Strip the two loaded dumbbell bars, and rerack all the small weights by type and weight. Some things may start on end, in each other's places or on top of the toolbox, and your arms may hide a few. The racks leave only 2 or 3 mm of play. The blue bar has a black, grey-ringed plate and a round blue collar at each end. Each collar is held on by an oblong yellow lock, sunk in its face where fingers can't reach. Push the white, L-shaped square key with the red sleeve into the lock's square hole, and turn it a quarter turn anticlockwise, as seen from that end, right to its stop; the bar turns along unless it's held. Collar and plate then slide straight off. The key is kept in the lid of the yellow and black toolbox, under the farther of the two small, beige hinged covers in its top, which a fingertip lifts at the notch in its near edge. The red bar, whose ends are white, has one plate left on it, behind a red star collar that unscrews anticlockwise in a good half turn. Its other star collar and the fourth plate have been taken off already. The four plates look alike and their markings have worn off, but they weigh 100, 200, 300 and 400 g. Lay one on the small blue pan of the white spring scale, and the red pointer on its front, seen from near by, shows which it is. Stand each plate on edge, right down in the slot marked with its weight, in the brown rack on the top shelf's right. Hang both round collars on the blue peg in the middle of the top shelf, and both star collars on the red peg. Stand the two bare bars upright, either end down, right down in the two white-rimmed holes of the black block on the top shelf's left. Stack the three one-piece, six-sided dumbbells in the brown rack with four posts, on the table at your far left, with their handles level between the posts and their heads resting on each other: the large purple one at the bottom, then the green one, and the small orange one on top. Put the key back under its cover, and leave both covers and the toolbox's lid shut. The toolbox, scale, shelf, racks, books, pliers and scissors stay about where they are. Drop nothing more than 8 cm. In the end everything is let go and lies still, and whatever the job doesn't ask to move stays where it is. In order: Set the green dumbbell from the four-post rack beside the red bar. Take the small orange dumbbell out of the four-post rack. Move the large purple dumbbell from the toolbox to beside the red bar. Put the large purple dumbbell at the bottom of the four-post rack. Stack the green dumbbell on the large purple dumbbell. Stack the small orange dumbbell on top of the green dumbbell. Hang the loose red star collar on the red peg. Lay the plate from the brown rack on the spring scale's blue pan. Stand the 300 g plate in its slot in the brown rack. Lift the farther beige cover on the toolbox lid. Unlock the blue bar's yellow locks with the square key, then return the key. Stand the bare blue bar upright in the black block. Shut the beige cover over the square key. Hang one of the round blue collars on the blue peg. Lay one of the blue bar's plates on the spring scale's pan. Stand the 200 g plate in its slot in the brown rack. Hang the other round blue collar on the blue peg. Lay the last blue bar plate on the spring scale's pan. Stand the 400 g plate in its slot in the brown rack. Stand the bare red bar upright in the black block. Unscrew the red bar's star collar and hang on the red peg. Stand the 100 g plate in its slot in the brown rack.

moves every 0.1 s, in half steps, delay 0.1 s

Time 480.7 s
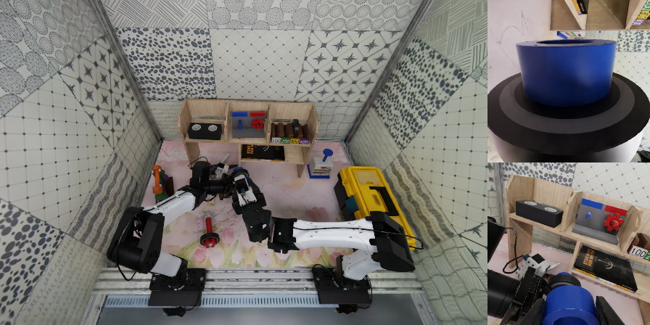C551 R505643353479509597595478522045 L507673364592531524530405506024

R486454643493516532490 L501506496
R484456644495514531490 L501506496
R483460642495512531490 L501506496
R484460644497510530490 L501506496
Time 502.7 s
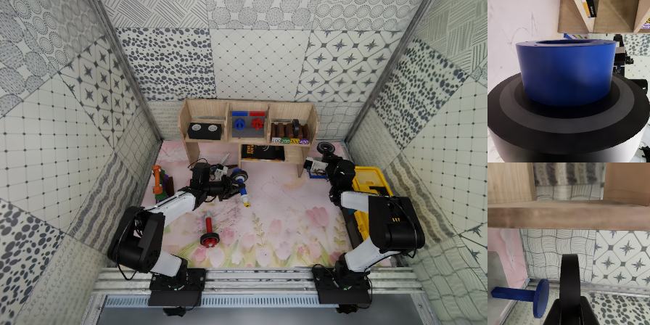C551 R601668406500512599500401512016 L506676364590534526533406509024

R528470503520518498490
R528462503520518498490
R528466501518518496490
R528472501514518498490
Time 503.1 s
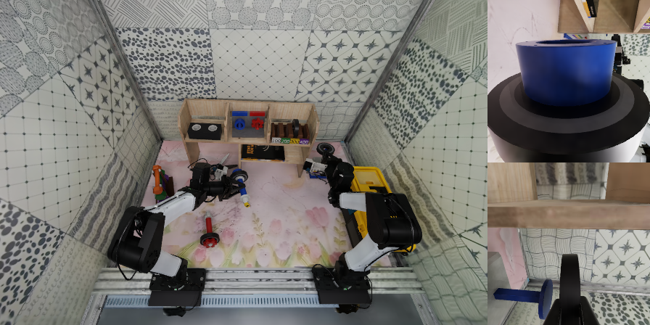C551 R601668406501509600500400509016 L506676364590534526533406509024

R528478501512516498490
R526482502510516499490
R521486501508512498490
R517490501506510498490
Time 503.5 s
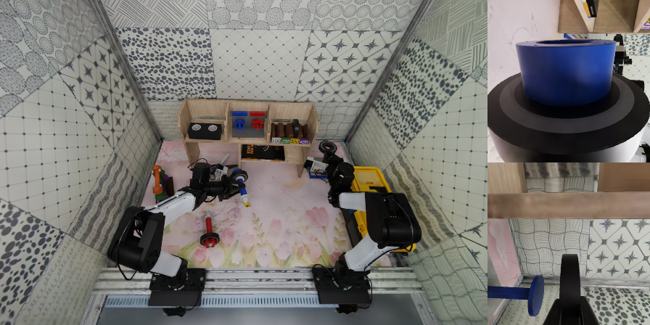C551 R603666407505505600500400505016 L506676364590534526533406509024

R508494499
R504498501
hold
hold
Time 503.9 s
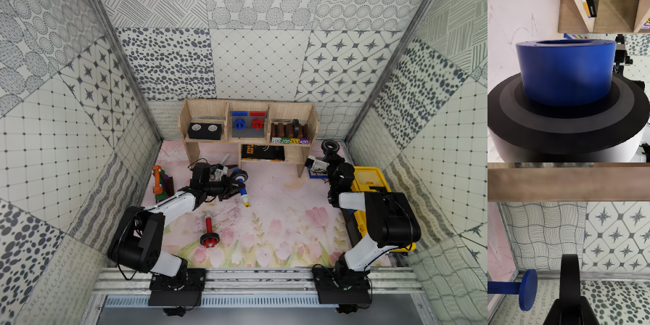C551 R604665407509503600499400503016 L506676364590534526533406509024

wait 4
R498502501503498501490
R499510503
R499520503504498501490
R498532501
R499540498502498499490
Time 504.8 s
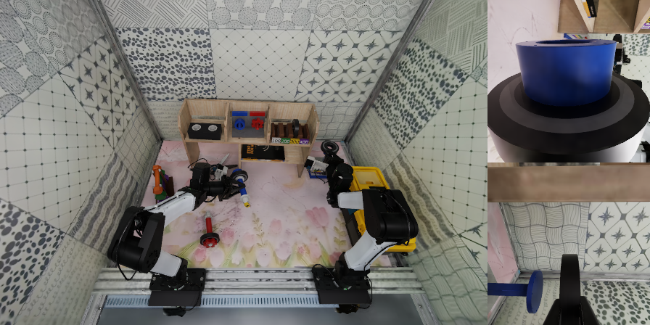C551 R605668407509503600499400503016 L506676364590534526533406509024

R499538498
R497530499502498499490
R497520499
R499520496
